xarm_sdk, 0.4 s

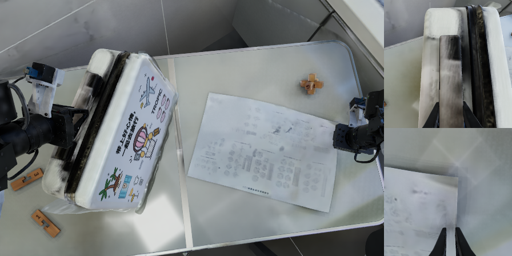R 425 -425 39, 2 0 -100, -25 -97 0, 13. L 463 250 285, 50 -36 -79, -29 -93 25, 27. Camera 312 14 863, 19 -1 -98, -1 -100 0
right.set_servo_cartesian([425.2, -424.8, 38.9, -179.8, -1.2, -14.4])
right.set_gripper_position(118)
left.set_servo_cartesian([462.6, 250.0, 284.8, 162.5, -34.3, -7.1])
left.set_gripper_position(239)

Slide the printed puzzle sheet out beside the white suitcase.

right.set_servo_cartesian([421.5, -430.6, 39.7, -180.1, 0.2, -13.9])
right.set_gripper_position(294)
left.set_servo_cartesian([446.3, 202.1, 288.8, 177.2, -35.1, -14.1])
left.set_gripper_position(0)
